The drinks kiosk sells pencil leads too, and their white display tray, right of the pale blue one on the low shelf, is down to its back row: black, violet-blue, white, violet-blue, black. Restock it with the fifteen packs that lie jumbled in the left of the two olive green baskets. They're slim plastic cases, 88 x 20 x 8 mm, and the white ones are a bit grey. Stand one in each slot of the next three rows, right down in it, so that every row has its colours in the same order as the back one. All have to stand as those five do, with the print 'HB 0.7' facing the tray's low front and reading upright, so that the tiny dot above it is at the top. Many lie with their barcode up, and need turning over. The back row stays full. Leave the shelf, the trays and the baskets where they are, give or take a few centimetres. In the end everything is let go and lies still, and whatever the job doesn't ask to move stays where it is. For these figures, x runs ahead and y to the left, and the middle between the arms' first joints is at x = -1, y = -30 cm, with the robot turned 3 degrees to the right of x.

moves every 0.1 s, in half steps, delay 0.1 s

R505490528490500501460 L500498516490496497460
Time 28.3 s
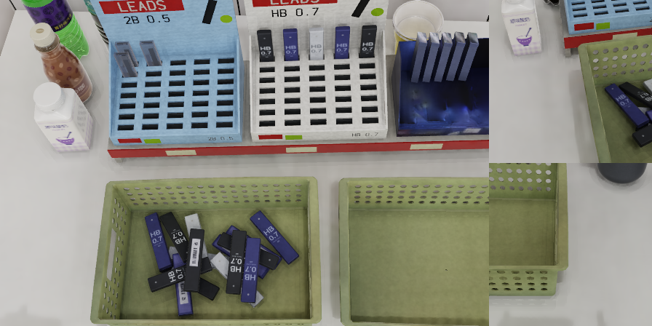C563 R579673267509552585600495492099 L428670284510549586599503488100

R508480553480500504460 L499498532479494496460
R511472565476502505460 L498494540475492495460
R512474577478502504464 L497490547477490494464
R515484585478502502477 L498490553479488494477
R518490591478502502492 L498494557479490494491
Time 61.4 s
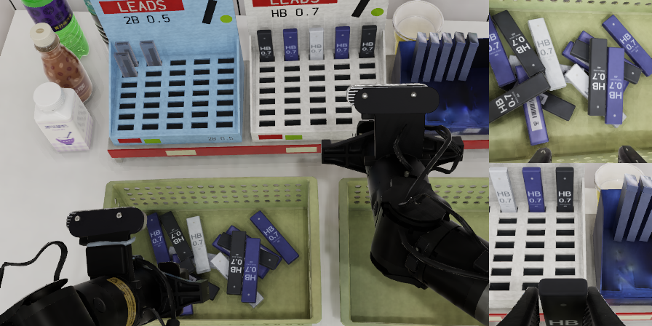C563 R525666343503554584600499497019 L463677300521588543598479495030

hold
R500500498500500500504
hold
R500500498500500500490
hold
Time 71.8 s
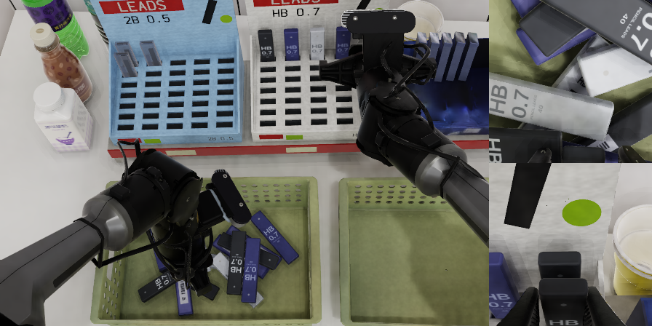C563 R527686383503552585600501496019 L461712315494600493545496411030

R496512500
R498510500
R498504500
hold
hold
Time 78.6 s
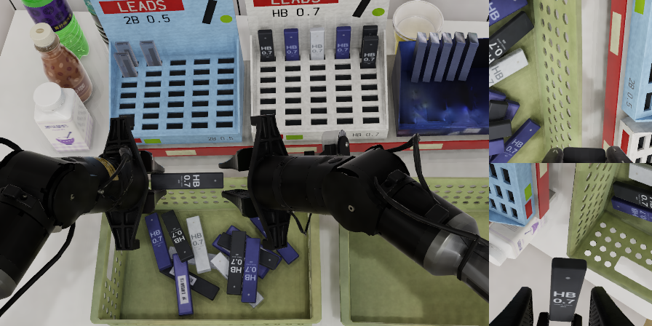C563 R480674328436567538504552415025 L457677331524587543500456590019

R496480496 L502488504504498496490
R496480496 L502488504504498496504
R496482496 L502490502
R498488496 L502492502504498498490
R498494498 L500494502
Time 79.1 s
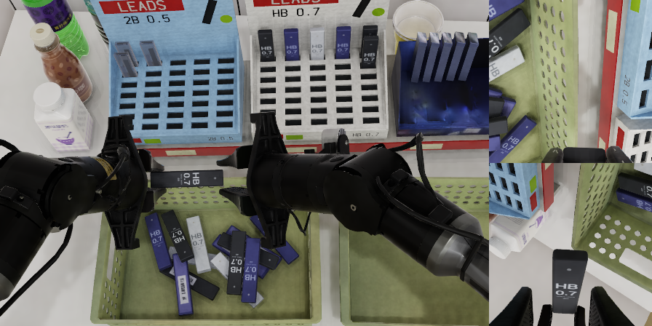C563 R479672328435565538503553415025 L457676331525586544499454589019

L500498502502500500504
hold
L500500500500500500490
hold
L500502498500500500504
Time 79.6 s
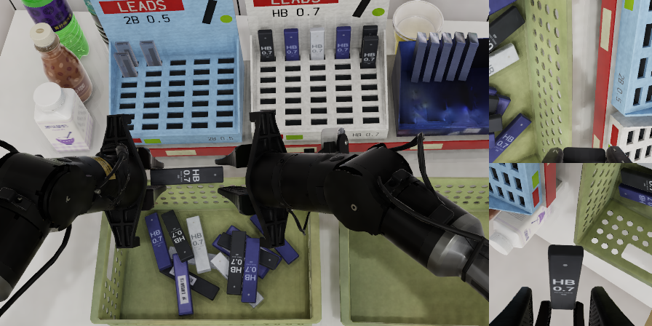C563 R479671328434565538503553415025 L458675331525585545498453589019

R486512503496500504510
R475518509495502507510 L500502500500500500490
R469524513495502507505
R469530515 L500502498498500500504
R475530515 L500504498
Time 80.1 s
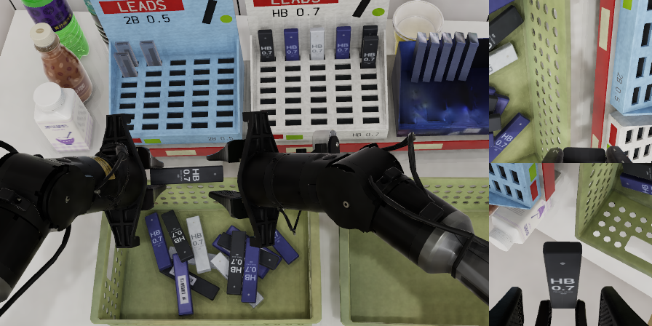C563 R476672329432563537500551414034 L458675331525585546498453588019

R481524514 L500504500498500500490
R487518511 L500502500
R489518511 L500502498498500500504
R487518511
R489520509 L500502500498500500490
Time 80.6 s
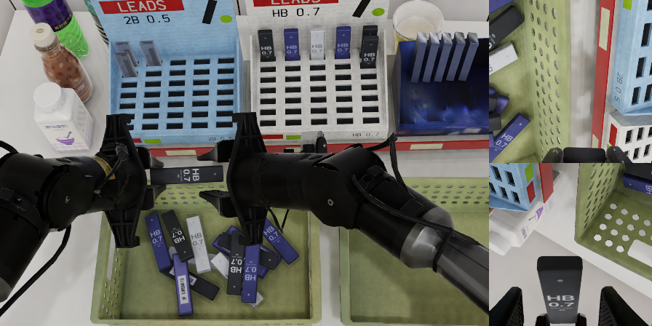C563 R473675330432563537500550414034 L458675331525585546498453588019

R489520509
R491518509 L500502498500500500504
R493516509
R495514507 L500502500500500500490
R497512506
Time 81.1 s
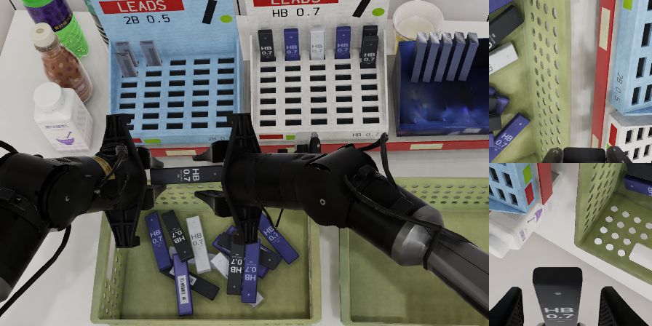C563 R471676331432563537500550414034 L458675331526585546498453588019

R497510506 L500502500500500500504
R496510504
R496510504 L500502500500500500490
R498510504
R500508502 L500502500500500500504
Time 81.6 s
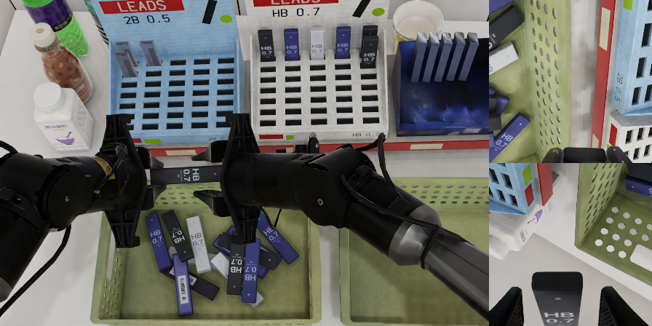C563 R471677331432563537500550414034 L458675331525585546498453588019

R500502502
L500500500500500500490
hold
L500498500500500500504
R502502500500500500477
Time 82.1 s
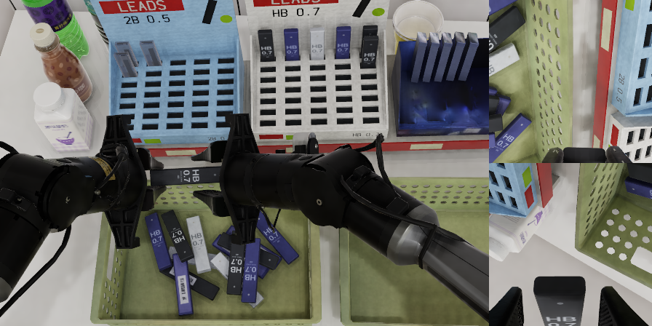C563 R471677332432563537500550414034 L458675331525585545498453589019

R500502500500500500477 L500498500500500500490
R500502500500500500489
R502502500500500500493 L500498502500500500504
R502502500500500500493
R500502500500500500493 L500498500500500500490
